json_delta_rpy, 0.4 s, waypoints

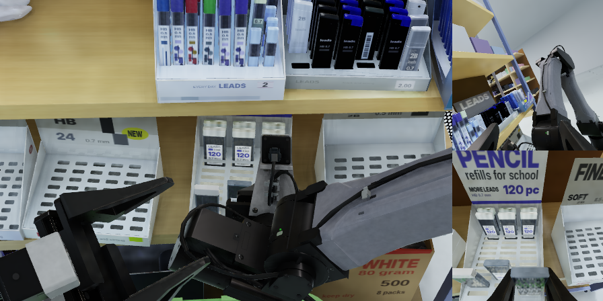R 214 -58 125, 93 -9 -36, -9 -100 3, 32. L 15 43 335, 23 -87 44, -81 -42 -40, 65. Camera -251 9 717, 67 -1 -74, -1 -100 1

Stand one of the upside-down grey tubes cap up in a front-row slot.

{"right": {"position": {"x": 0.1, "y": 3.1, "z": 7.4}, "rotation": {"roll": 0.4, "pitch": -0.4, "yaw": -0.1}, "grip": 0.30}, "left": {"position": {"x": 0.3, "y": 1.6, "z": 1.8}, "rotation": {"roll": -0.5, "pitch": 0.1, "yaw": -0.3}}}
